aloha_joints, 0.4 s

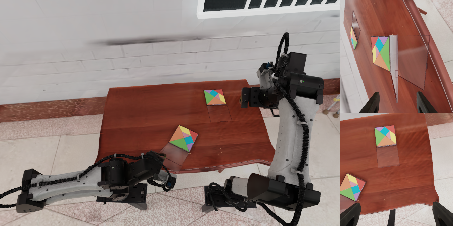R joints -14 77 99 -83 -7 -10, 279 -278 310, 49 0 -87, -2 -100 -1, 94. L joints -76 30 22 -41 -23 55, 111 60 105, 53 -49 -69, -63 32 -71, 49. Camera -117 11 831, 54 3 -84, 4 -100 -1
[-1.328, 0.525, 0.388, -0.721, -0.410, 0.951, 0.52, -0.241, 1.349, 1.725, -1.449, -0.118, -0.182, 1.00]

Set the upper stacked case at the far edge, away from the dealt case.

[-1.176, 0.681, 0.343, -0.439, -0.275, 1.098, 0.52, -0.241, 1.349, 1.725, -1.449, -0.118, -0.182, 1.00]
